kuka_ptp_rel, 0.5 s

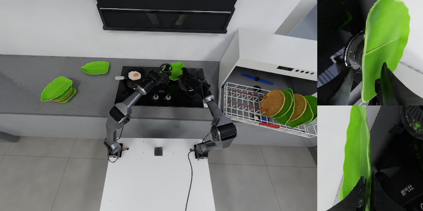R joints 16 85 -76 16 30 66, 422 -141 182, 76 35 -54, -44 -34 -83, 4. L joints -44 110 -118 6 56 -110, 402 -57 193, 60 -41 -69, 64 -26 72, 35. Camera -177 6 865, 48 0 -88, 1 -100 1

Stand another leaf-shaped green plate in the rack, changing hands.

R: PTP_REL {A1 -8.23, A2 -3.72, A3 -1.77, A4 4.20, A5 10.51, A6 -17.52}
R: GRIP(0.0)
L: PTP_REL {A1 2.07, A2 -7.10, A3 3.89, A4 -0.31, A5 3.32, A6 1.36}
L: GRIP(25.7)
